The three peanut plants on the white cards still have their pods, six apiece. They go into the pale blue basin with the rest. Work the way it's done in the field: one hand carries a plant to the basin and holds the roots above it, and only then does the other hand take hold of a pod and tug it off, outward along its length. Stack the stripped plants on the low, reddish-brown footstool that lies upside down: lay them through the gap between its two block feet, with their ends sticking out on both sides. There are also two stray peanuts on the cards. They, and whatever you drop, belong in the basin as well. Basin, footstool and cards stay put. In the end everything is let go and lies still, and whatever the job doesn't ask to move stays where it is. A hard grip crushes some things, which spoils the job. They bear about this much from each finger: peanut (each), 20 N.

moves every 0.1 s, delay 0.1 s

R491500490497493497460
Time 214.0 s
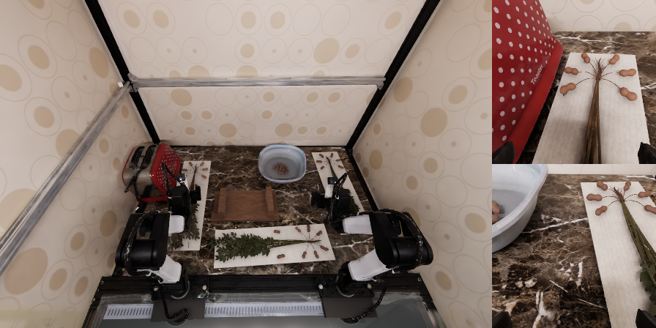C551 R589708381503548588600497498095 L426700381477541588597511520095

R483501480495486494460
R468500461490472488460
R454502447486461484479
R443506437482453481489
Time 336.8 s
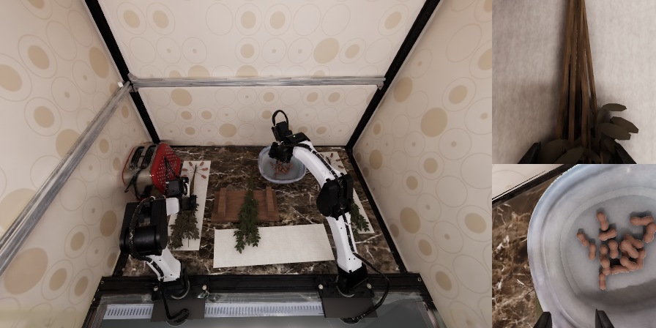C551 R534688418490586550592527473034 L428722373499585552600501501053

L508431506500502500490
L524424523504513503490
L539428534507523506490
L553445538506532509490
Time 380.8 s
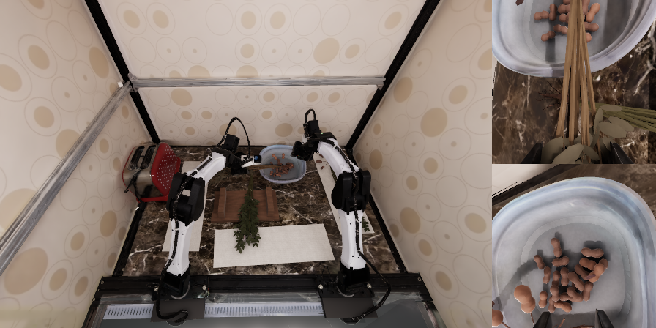C551 R559693424476586546592535483034 L499697408549579537508538408050

R461493505517486496500
R470508518513492498500
R480518522510497499500
R487523522507499499500
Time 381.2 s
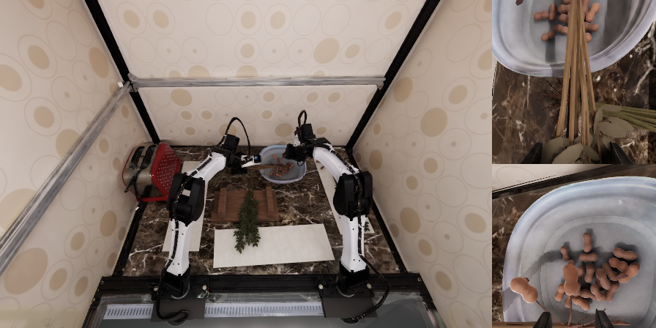C551 R548692423471580552594534502034 L499697408549579537508538408050

R488526517504500499500
R489515511504499499500
R490501508505499500500
R492493506506499500500
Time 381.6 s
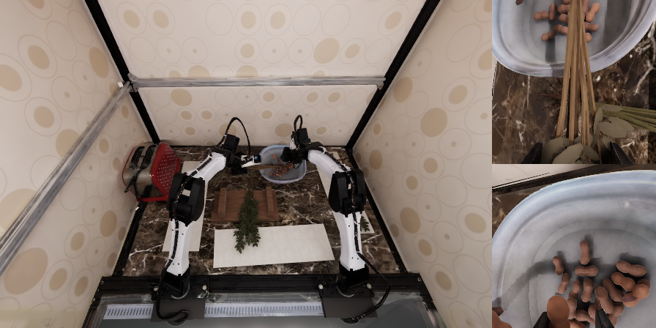C551 R547701427471580552595533502034 L499697408549579537508538408050

R493492505505500500500
R493494504504500500500
R493494503504500500500
R494495502503500500500
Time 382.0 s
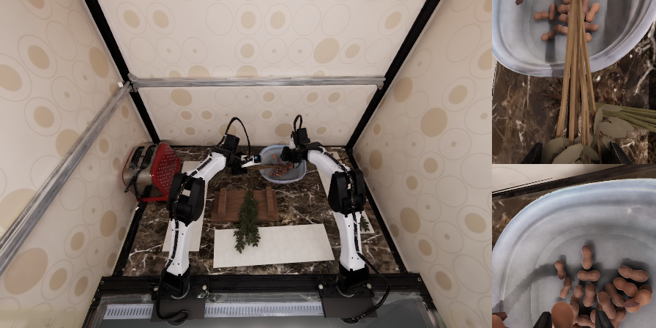C551 R546700428471579554594533503034 L499697408549579537508538408050

R497496501
R500497500
R501497500
R501497499
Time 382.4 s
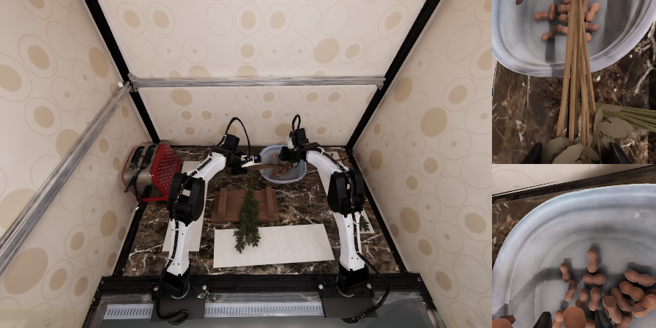C551 R545700429471578555595532504034 L499697408549579537508538408050

R501497500
R501496500
R501495500
R501495500
R500496500
R500495500
R501496500
R500496500
R500496500
R501496500
R500496500
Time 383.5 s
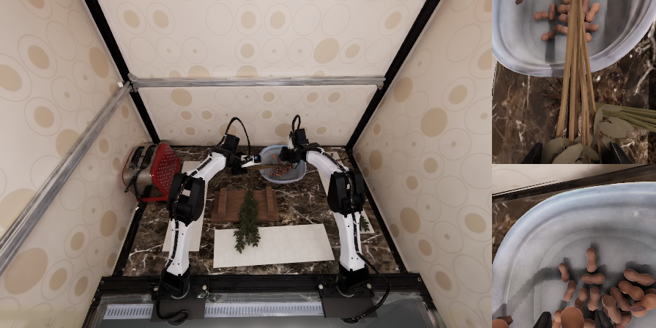C551 R545700429471578555595532504034 L499697408549579537508538408050

R500497500
hold
hold
hold
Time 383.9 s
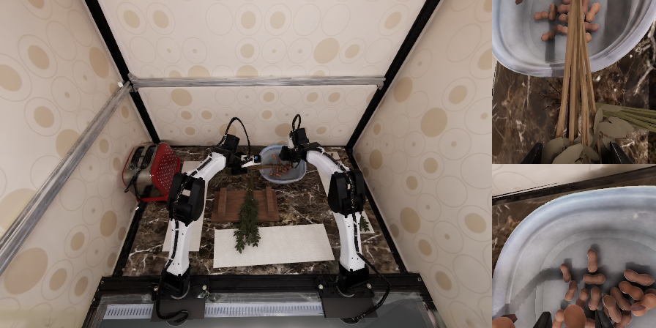C551 R545699429471578556595532504034 L499697408549579537508538408050

R501501500500500500495
R501501501500500500495
R501501502500500500494
R501502502500500500494
R501501502500500500494
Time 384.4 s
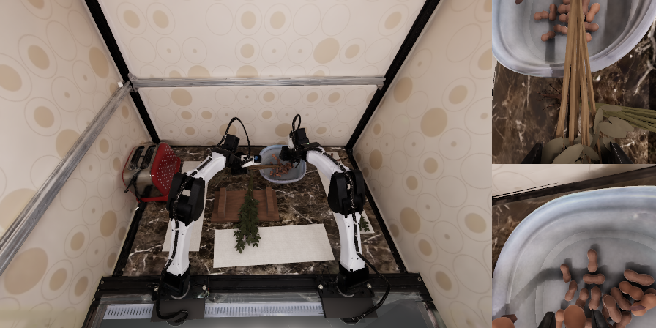C551 R545699429471578556595532504027 L499697408549579537508538408050

R500502502500500500494
R500501502500500500494
R500501502500500500494
R500501502500500500494
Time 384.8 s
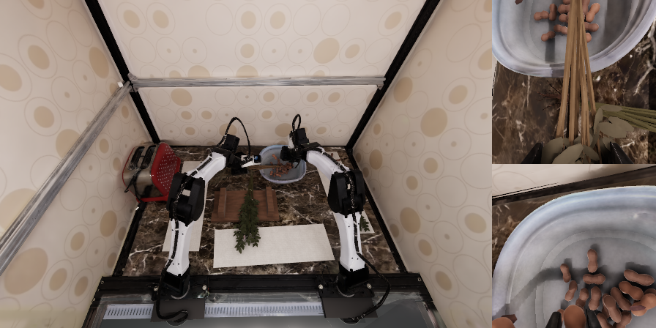C551 R545699429471578556595532504018 L499697408549579537508538408050

R500502502500500500494
R499502502500500500495
R499503502
R500500508
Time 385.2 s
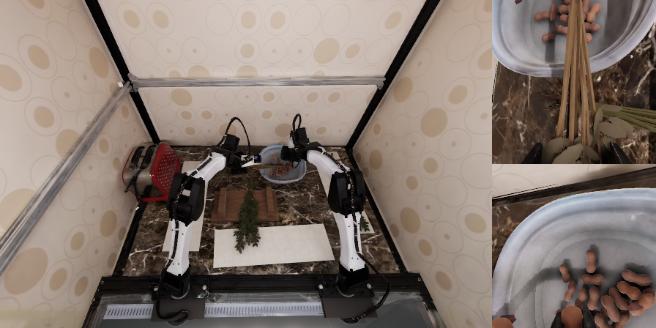C551 R545699429472578556595532503013 L499697408549579537508539408050

R501498515
R500496520
R499497521 L499503496
R500501517 L499505493497502501490
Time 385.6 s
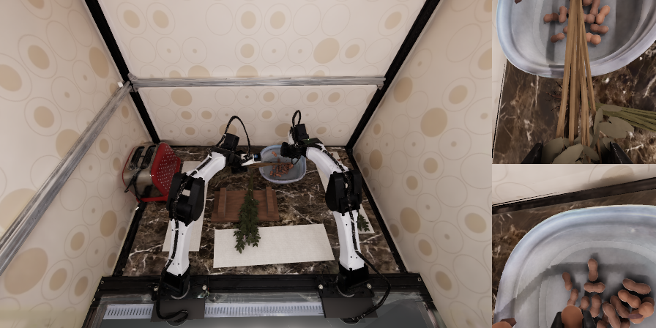C551 R545695433472577557595532503013 L499696410549578540510540409049

R502507509497499500500 L500504495
R505529499494497498500 L501501499
R507545496492495498500
R510562495492493498500
